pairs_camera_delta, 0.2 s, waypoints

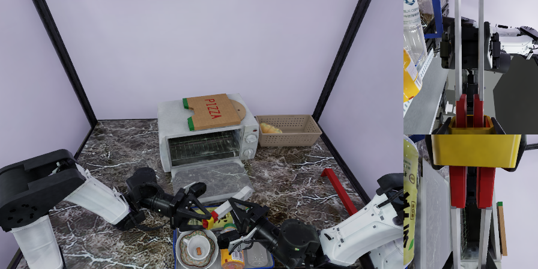R 86 196 595, -67 -43 61, 5 -84 -54, 25. L 11 220 550, 92 24 -30, 5 -85 -53, 36. Camera 684, -2 -75 -66

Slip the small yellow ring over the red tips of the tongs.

R: position x=-3 y=-2 z=-2 rotation rx=+0.0 ry=-1.0 rz=+0.1 grip=-25 | L: position x=+19 y=-8 z=+14 rotation rx=-0.2 ry=-1.3 rz=-0.7 grip=-36
